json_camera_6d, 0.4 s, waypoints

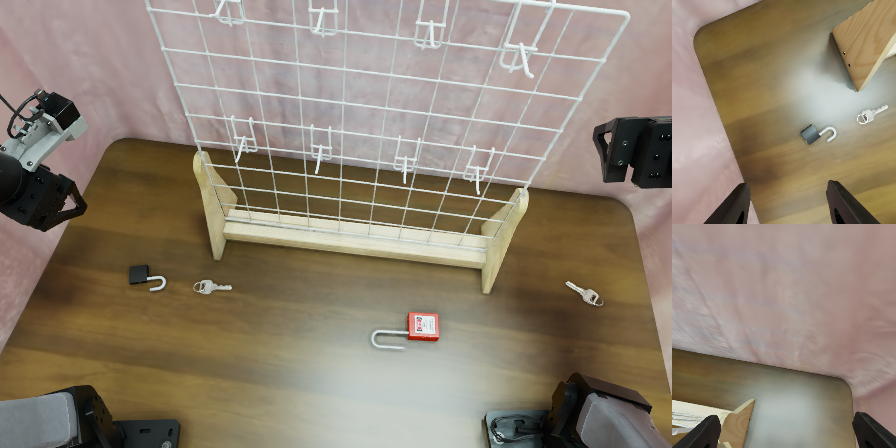R 346 -104 531, -2 -44 90, 100 -4 0, 92. L -358 -34 616, 13 16 98, 88 44 -19, 53. Camera 720, 0 -52 -85
{"right": {"position": [0.346, -0.104, 0.531], "rotation": [-0.032, -0.898, -0.439, 0.999, -0.036, 0.001], "gripper": 0.092}, "left": {"position": [-0.358, -0.034, 0.616], "rotation": [0.460, -0.884, 0.081, 0.878, 0.439, -0.188], "gripper": 0.053}}

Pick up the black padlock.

{"right": {"position": [0.346, -0.104, 0.531], "rotation": [-0.032, -0.898, -0.439, 0.999, -0.036, 0.001], "gripper": 0.092}, "left": {"position": [-0.343, 0.015, 0.686], "rotation": [0.825, -0.543, -0.155, 0.482, 0.821, -0.306], "gripper": 0.053}}
